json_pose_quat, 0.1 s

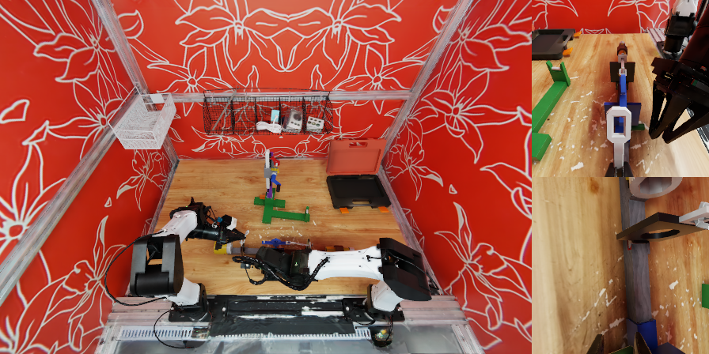R 146 75 72, 43 41 -80, 90 -9 44, 20. L 208 154 144, -2 -95 -30, -100 2 -1, 5. Camera -138 59 881, 65 1 -76, 0 -100 -1
{"right": {"position": [0.146, 0.075, 0.072], "rotation": [0.008, 0.668, 0.674, 0.315], "gripper": 0.020}, "left": {"position": [0.208, 0.154, 0.144], "rotation": [0.420, 0.562, -0.578, 0.416], "gripper": 0.005}}

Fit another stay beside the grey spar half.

{"right": {"position": [0.146, 0.075, 0.073], "rotation": [0.008, 0.668, 0.674, 0.316]}, "left": {"position": [0.204, 0.150, 0.143], "rotation": [0.384, 0.585, -0.610, 0.373], "gripper": 0.000}}
